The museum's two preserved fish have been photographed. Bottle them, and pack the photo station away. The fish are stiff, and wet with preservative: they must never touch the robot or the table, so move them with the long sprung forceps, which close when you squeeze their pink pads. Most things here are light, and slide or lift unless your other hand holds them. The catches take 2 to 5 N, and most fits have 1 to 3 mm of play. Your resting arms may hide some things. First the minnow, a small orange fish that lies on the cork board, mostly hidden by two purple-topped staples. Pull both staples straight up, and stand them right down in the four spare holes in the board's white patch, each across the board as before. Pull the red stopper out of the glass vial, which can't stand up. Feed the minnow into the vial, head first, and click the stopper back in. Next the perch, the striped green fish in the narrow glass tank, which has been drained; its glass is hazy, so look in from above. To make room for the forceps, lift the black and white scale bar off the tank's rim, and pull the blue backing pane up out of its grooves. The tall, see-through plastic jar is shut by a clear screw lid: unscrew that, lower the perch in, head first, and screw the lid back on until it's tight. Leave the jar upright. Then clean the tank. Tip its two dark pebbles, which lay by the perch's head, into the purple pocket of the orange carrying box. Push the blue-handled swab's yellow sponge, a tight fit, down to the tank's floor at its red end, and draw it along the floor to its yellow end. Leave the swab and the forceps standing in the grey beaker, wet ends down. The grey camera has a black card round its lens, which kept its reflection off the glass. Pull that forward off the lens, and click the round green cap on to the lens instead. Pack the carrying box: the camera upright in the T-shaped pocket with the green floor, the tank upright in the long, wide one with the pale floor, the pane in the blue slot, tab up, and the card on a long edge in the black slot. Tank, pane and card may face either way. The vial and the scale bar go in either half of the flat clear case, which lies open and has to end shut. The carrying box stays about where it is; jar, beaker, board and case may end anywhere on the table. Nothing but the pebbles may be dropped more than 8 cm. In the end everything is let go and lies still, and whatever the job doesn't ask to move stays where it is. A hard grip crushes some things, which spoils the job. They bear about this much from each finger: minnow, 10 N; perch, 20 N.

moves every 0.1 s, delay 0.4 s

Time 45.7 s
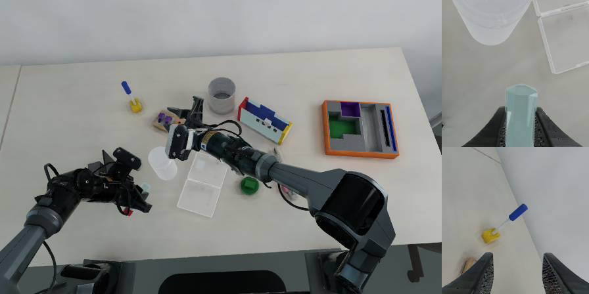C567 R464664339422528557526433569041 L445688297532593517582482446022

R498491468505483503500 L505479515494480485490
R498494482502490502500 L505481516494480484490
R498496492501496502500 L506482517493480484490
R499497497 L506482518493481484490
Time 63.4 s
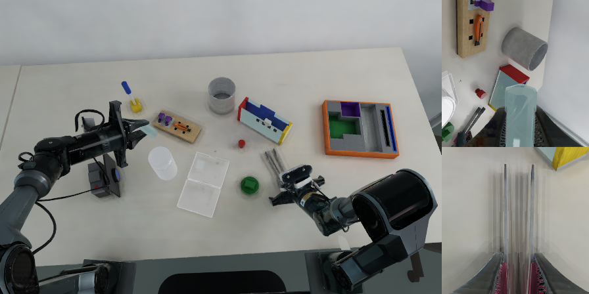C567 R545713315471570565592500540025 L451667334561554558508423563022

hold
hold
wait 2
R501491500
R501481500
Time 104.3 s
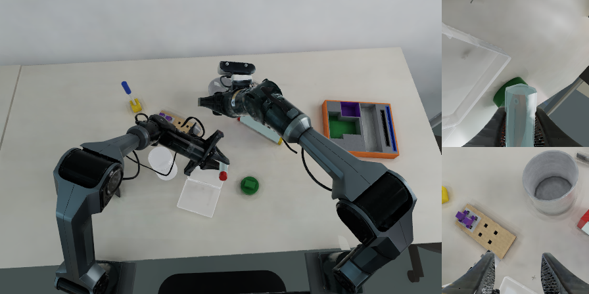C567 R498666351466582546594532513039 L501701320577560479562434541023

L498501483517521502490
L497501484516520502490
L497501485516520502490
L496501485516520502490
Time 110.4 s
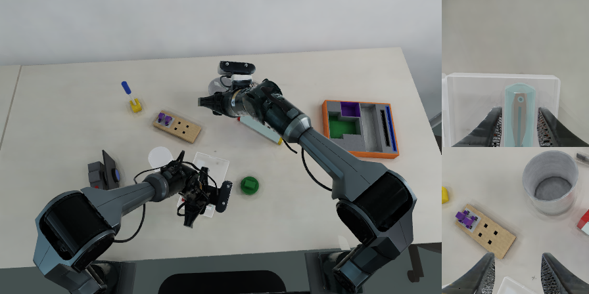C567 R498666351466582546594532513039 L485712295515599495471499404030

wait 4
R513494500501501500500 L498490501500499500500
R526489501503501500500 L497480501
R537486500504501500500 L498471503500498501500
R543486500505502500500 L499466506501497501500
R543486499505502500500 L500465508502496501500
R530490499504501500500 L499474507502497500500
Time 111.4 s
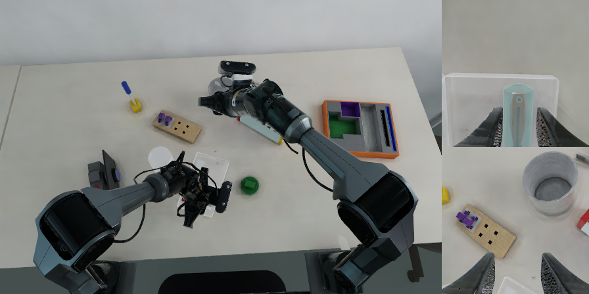C567 R500665350466581547594532513039 L485711295515599495472499404030

R529491497505501500500 L502480512503494500508
R533492494505502500500 L505484517505490500508
R539491493506502500500 L508484522506487499505
R530493495505502500500 L506488518505490499500
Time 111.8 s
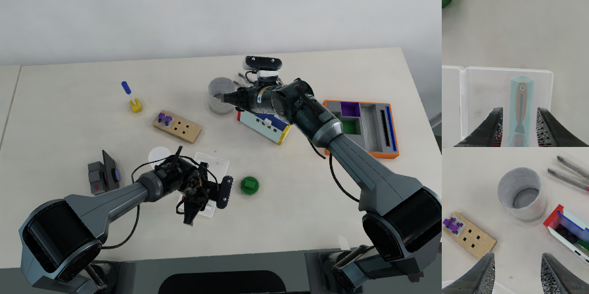C567 R514659351468579552595530513039 L485703296515599496474500403030

R529494493505502500500 L507489519506490499500
R533494491506502499500 L508490520506489499500
R539493488506503499500 L511490524507487498500
R530495492505502499500 L509492519506490498500
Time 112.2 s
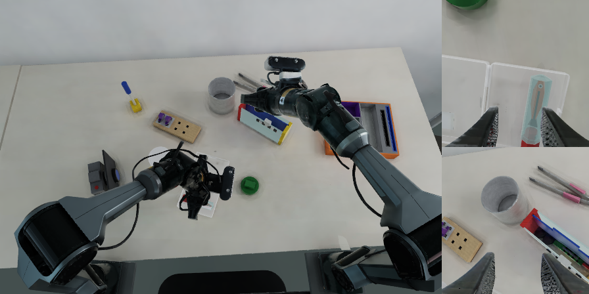C567 R525655349469576557595529512039 L487698301516599502484505401037

R529496489505502499500 L511492520506490497500
R532498486506503498500 L512491521506489497500
R537498483507504497500 L514490524507488496500
R528498488506503498500 L511491520506491496500
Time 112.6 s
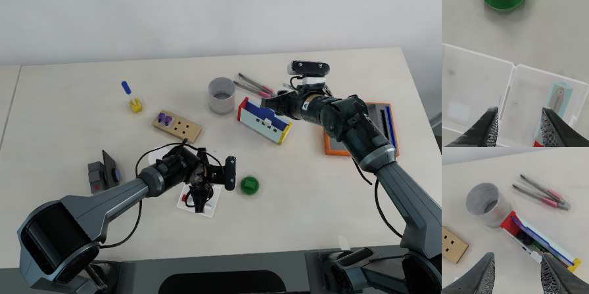C567 R536652346472573562596527512039 L488696306515598509496509401037

R528500486506503497500 L512490520507491496500
R530501483507503497500 L513490521507489495500
R535502478507504496500 L516488524508487494500
R526502484506503497500 L513490520506490495500
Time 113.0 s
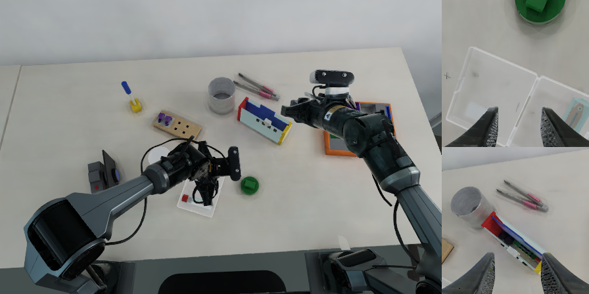C567 R547651342476570568597524510039 L491695311516597516508514401037

R525504483506504496500 L514489520506490494500
R528505479507505496500 L516488522507489493500
R531506476507505495500 L518487524507488492500
R521505485505503496500 L522485527508486490500
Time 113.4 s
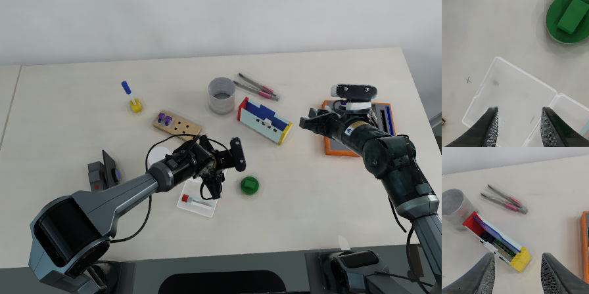C567 R557650336481565573598520508039 L494694316517596523521520404037

R509503494503502498500 L525483530509484488500
R503502500 L528481531509483485500
R501502501 L530480532509483484500
R501502501 L531479531508483482500
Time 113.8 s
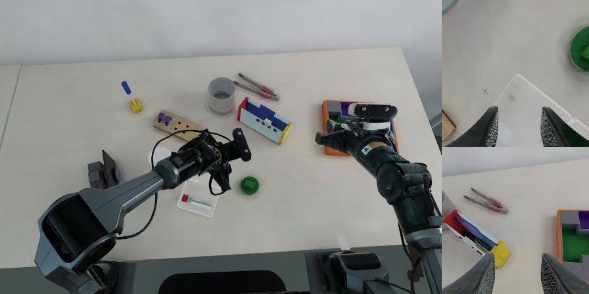C567 R566651329488561578599514504039 L498692322519593531534523409037

R501502501 L532478529507484481500
L533478527507485480500
L534477526506485480500
L534479524505487480500
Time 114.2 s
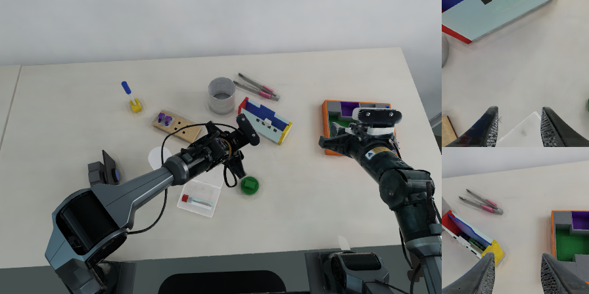C567 R568651328489560580599513503039 L506689331524587543553525419037

L531481521504489482500
L526483517504492484500
L522486514503494487500
L519489513503496490500
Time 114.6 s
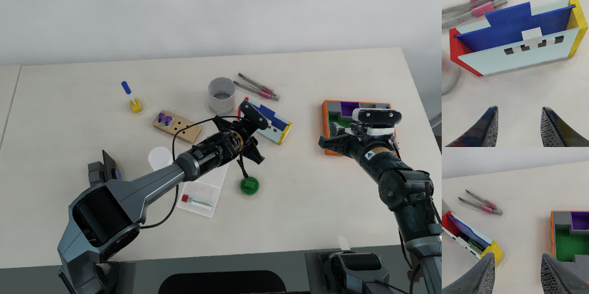C567 R568651328489559580599513503039 L516685339532579553571518432037

L516491511503497492500
L513492510503498493500
L512491509502499493500
L512490508502499494500
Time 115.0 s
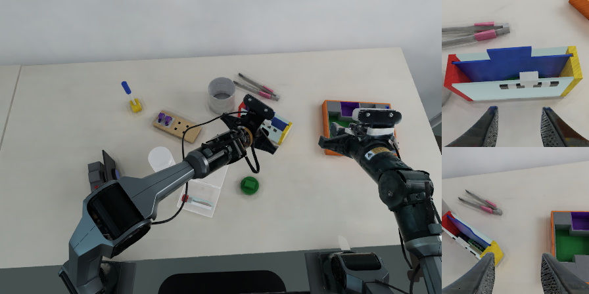C567 R568651328489559580599513503039 L523684344537572559579508440037

L512490508502499494500
L511491508502498493500
L508491507502499495500
L506490505503500496500
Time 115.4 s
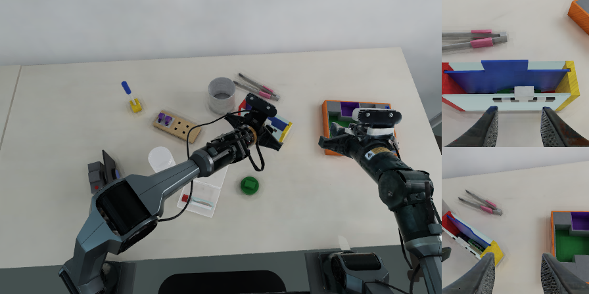C567 R568651328489559580599513503039 L526684346539570560581504442037

L505489504503500498500
L504489504503500498500
L503490503502500498500
L503490503
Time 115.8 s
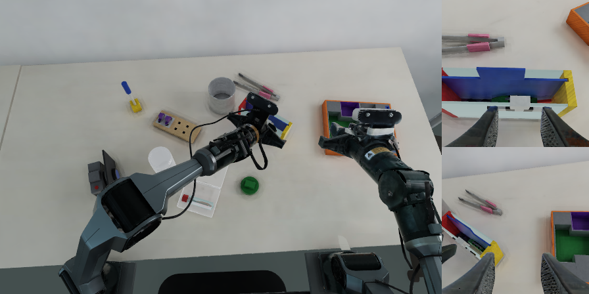C567 R568651328489559580599513503039 L528685347541568561583501444037

L502491503
L502493502
L500496501
L500497501
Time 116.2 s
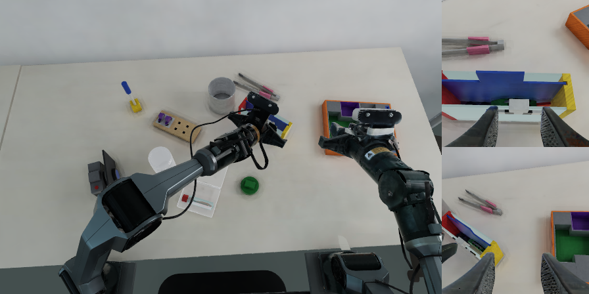C567 R568651328489559580599513503039 L529684348541567561583501444037

L500498501
L500498500
hold
hold
